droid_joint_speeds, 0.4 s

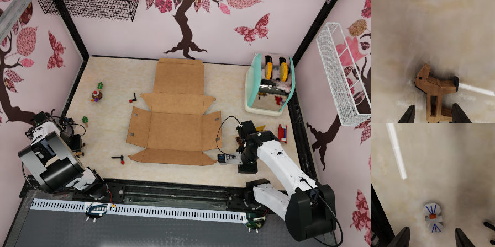R joints 17 59 34 -65 0 -72, 123 -267 52, -1 0 -100, 100 0 -1, 49. L joints 45 76 37 -44 5 30, 168 447 29, 16 3 -99, 23 -97 0, 41. Camera -184 -35 915, 50 1 -87, 6 -100 2

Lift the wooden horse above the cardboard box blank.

[0.00, 0.00, 0.00, 0.00, 0.00, 0.00, 0.47, 0.00, 0.07, -0.05, 0.12, 0.00, 0.00, 0.56]
